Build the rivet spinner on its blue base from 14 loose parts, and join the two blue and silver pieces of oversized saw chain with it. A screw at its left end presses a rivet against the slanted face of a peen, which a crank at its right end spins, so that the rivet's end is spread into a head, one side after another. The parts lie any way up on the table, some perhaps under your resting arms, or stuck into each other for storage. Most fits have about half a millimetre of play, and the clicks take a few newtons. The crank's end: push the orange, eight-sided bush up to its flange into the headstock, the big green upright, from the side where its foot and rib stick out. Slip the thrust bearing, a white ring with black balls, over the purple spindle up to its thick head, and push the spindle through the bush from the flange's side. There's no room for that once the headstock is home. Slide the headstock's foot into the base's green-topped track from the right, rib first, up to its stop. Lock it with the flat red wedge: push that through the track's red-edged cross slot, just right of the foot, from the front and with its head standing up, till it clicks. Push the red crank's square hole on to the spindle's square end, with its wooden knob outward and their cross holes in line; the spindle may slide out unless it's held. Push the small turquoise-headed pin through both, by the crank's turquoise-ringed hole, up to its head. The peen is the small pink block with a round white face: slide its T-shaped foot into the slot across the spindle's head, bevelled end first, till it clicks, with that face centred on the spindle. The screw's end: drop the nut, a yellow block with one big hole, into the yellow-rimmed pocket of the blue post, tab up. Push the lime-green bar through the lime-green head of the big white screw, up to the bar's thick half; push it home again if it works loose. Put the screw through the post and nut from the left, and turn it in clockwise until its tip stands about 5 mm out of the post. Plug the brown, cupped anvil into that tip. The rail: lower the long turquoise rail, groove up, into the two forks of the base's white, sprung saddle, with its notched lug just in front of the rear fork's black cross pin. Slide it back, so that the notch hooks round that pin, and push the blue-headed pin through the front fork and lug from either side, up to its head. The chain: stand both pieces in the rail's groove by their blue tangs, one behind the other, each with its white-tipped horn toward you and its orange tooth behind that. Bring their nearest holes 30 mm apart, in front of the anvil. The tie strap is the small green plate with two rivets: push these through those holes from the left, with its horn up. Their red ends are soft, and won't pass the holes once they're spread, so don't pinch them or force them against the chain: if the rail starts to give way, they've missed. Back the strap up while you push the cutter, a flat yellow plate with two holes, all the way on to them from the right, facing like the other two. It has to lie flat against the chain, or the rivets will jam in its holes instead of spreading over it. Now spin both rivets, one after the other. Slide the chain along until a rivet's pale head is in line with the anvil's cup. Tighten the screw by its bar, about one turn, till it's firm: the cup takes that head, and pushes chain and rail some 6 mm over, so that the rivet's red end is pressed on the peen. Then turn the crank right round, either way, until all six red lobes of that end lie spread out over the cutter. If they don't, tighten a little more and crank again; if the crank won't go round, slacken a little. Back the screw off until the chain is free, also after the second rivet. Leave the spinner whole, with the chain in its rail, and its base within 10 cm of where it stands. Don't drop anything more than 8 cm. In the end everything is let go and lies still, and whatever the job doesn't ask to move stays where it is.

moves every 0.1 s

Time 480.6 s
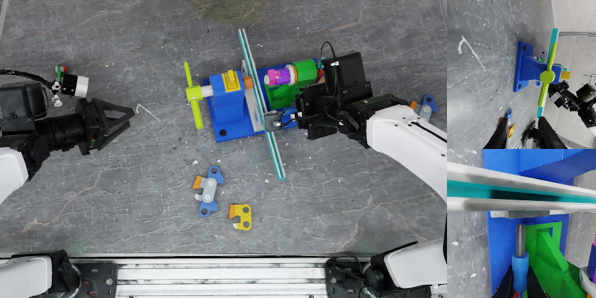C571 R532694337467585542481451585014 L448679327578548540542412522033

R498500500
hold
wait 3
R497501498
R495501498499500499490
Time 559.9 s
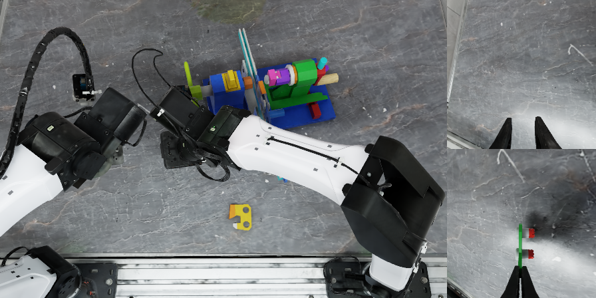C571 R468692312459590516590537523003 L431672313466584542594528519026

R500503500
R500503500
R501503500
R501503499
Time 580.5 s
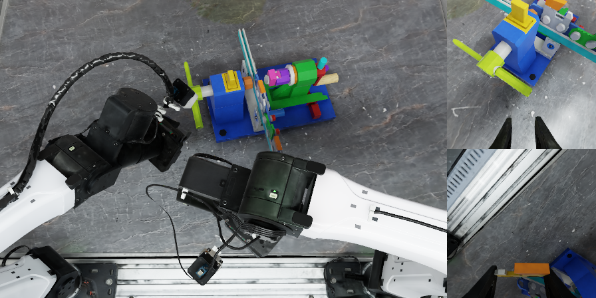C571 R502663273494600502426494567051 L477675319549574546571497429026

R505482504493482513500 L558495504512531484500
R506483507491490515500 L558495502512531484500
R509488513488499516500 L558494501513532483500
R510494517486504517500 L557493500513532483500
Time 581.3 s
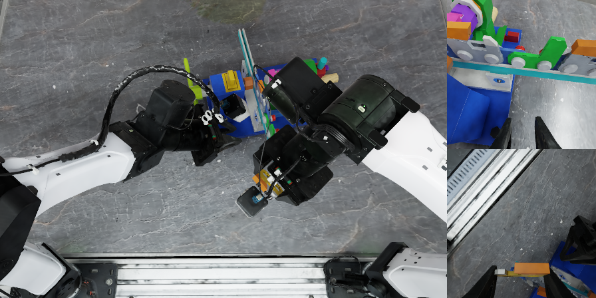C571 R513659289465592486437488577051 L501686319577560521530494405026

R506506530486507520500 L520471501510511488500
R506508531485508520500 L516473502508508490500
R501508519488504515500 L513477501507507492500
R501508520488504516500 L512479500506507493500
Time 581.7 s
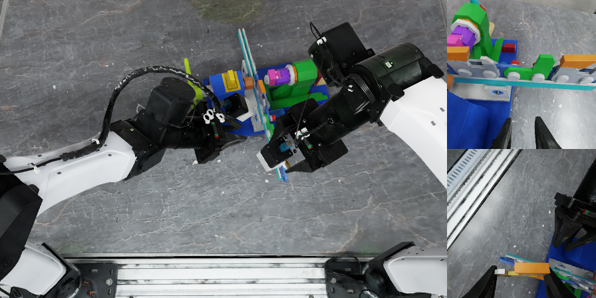C571 R517661300449584482450488586051 L504683320581555520526497403026

R503507523487506517500 L510483500505505494500
R502506519489505515500 L507489500503504496500
R505506524488507515500 L503495499501502498500
R504503526488508517500 L502498499
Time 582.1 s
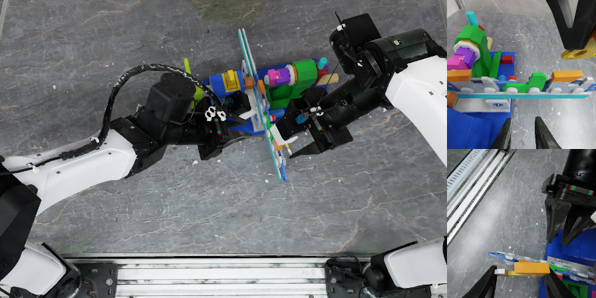C571 R521663308438576479459492591051 L506679320584550518522499402026

R502501520490506515500
R506502525489508515500
R506500527488509517500
R503499521490507515500
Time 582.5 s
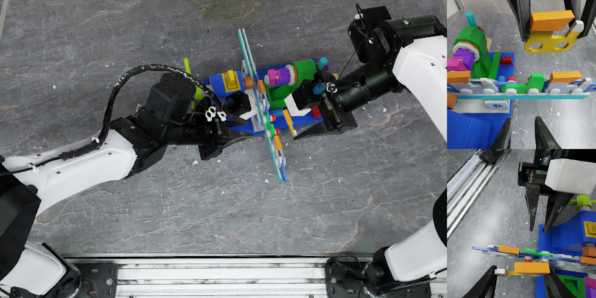C571 R525665317428566479469496595051 L506679320585550518521499402026

R505507521489508515500
R504511520488509515500
R500519516490506513500
R497525510492504510500
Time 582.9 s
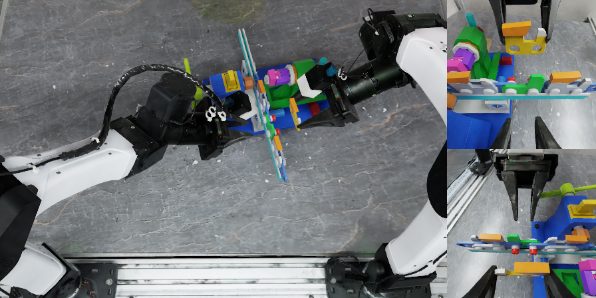C571 R528670323420557480477502597051 L506679320585550518521499402026

R494524504496502507500
R493522500498501506500
R493520500498501505500
R494516500497501504500
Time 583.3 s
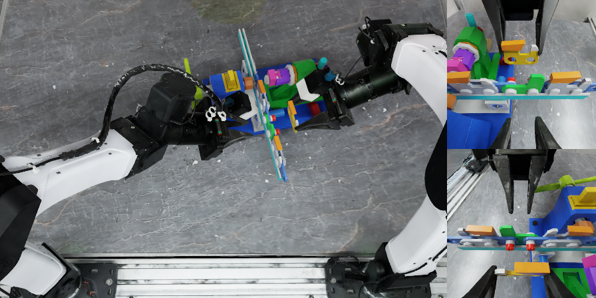C571 R527676324419555482478500598051 L506679320585550518521499402026

R491511499496500504500
R488508497496500504500
R485507495495500504500
R484506494495501504500
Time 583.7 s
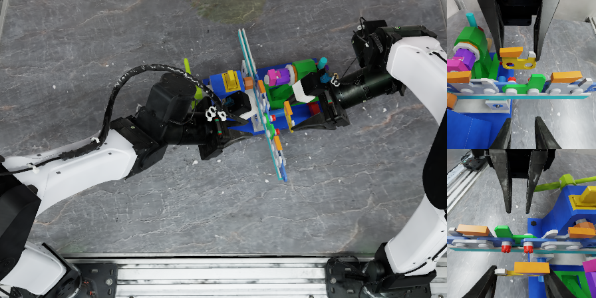C571 R526677325419555482477499597051 L506679320584550518521500402026

R485505494494501504500
R487503494495501504500
R490501495496501504500
R492501495496501504500
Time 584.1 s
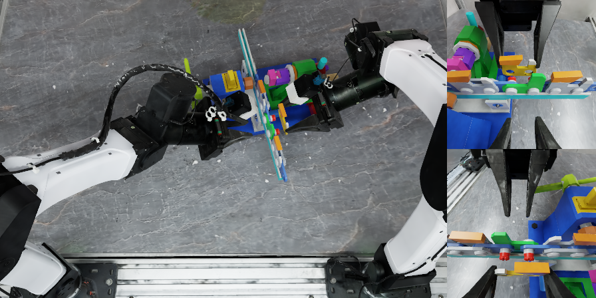C571 R523679324419555481478500597051 L506679320584551518522499402026

R493500495496501503500
R494499495496501503500
R494499494496501503500
R494499494496501504500
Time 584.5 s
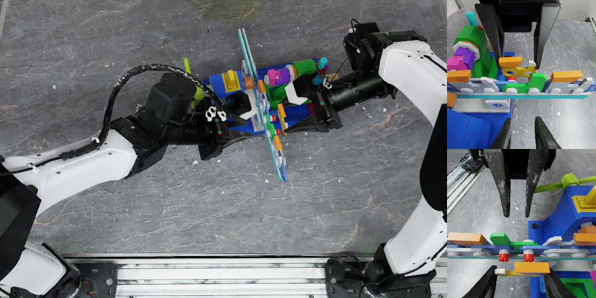C571 R523679324418554481478501598051 L506679320584551518522499402026

R495498495497500503500
R496497498
R498498499
hold
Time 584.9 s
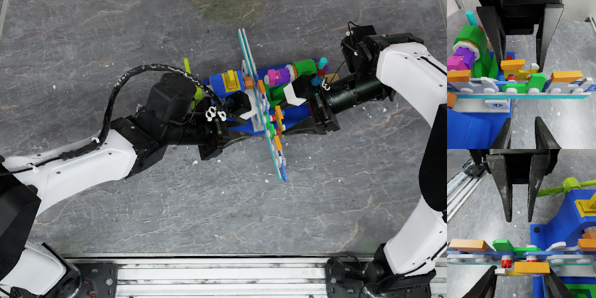C571 R522679323417552480478503598051 L506679320584551518522499402026

hold
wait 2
L506503501
L510506503
L513508504
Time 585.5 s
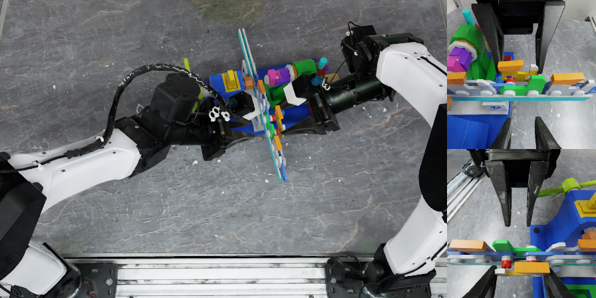C571 R522678323417552480478503598051 L508680320584552517521498402026

L512506505
L509501505
L509498505503499498500
L509497505503499497500
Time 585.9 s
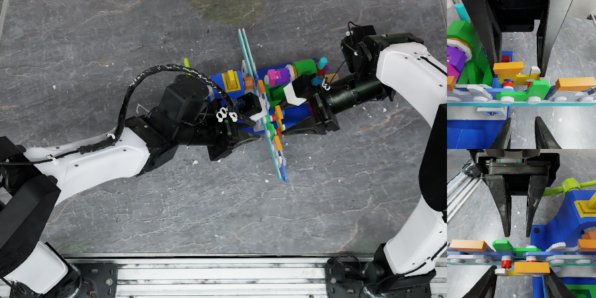C571 R522678323417552480478503598051 L511682320584552517521498402026

L510499505502499498500
L510499506
L509498506
L506498505502499498500
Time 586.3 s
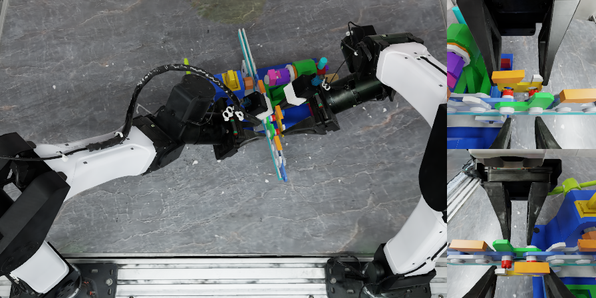C571 R522678323417552480478503598051 L513682321584552517521498402026

L503498503
L502499503
L502499502
L501499502
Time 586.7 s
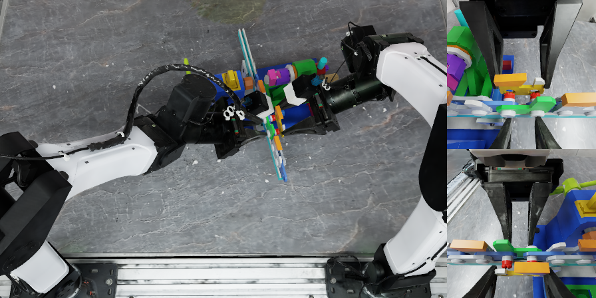C571 R522678323417552480478503598051 L514682321584551518522499402026

hold
hold
hold
hold
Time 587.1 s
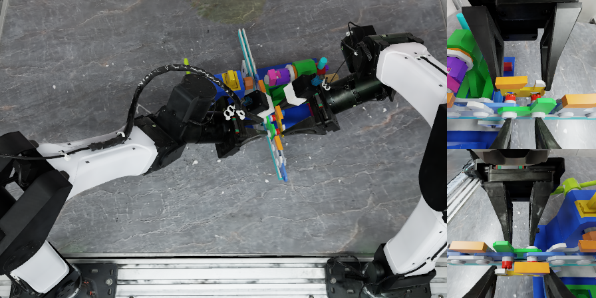C571 R522678323417552480478503598051 L514682322585550519522499402026

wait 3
R501499501498501500500
R502498502496502500500
R501498502496502500500
R501498503497502500500 L499502499
R501499505
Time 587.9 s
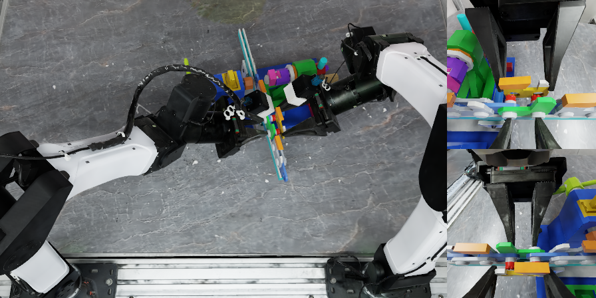C571 R522678322417551479479506598051 L514682322585550519522500402026

R501499505
R501499505
R501500504
R500501503
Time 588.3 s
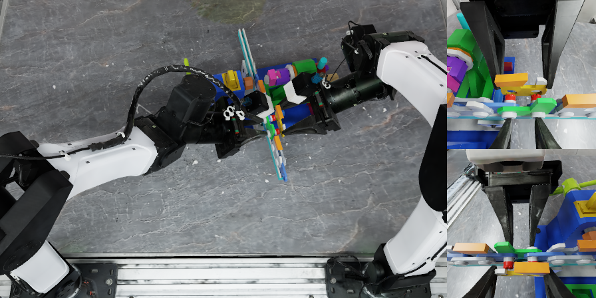C571 R522678323417551479479505598051 L514682322585550519522500402026

hold
hold
R500502500
hold
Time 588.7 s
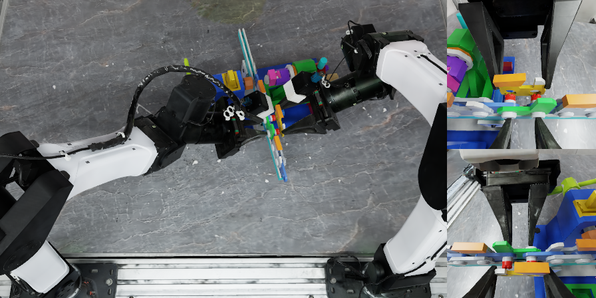C571 R522678323417551479480506598051 L514682322585550519522500402026

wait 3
R499500499
R497500499
R496500498
R496500498
R497500499
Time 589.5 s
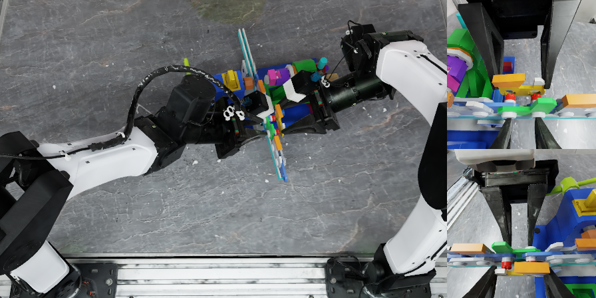C571 R521678323416551479480507598051 L514682322585550519522500402026

R497500499
R497500498
R498500498
R498500498
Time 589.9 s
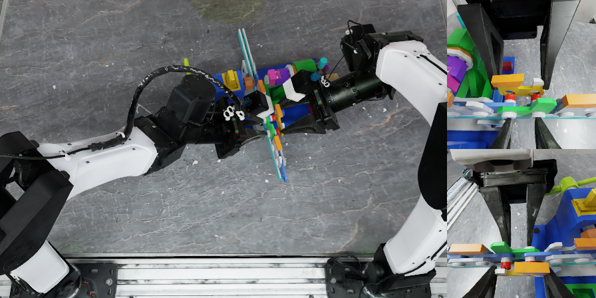C571 R521678323416551480481508598051 L514682322585550519522500402026

R498500498
R498499499
R499498499
R500498500
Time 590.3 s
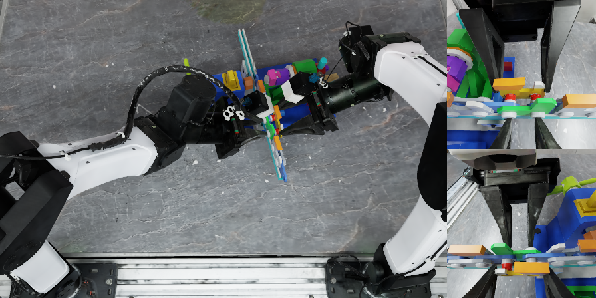C571 R521679323416551479480507598051 L514682321585550519522500402026

R500498500
R500497500
R500497500
R500497500
R500498500
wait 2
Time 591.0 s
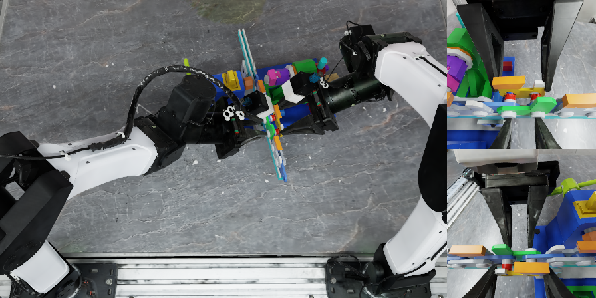C571 R521678323416551480480506598051 L514682321585550519522499402026

hold
R498500499
R496500499
R496500499
R498500500
hold
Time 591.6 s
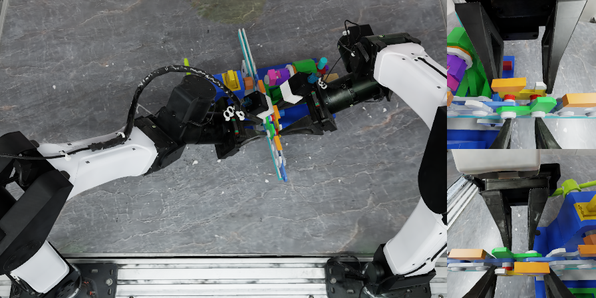C571 R520678323416551480480506598051 L514682321584550519522499402026

hold
hold
R496501499
R493500498
R494500499
